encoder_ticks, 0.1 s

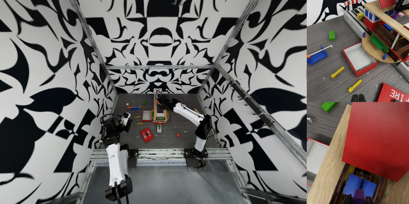R joints 45 108 101 -52 13 20, 371 0 208, 52 19 -83, 35 -94 0, 14. L joints 21 33 40 -46 45 30, 212 256 241, 75 -48 -45, -54 -84 1, 0. Camera -116 79 904, 62 -1 -78, -1 -100 1
2555,3275,3196,1460,2192,2278,14,2288,2422,2507,1521,2560,2394,0

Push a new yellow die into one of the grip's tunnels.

2565,3274,3195,1464,2195,2274,0,2288,2422,2507,1521,2560,2394,0
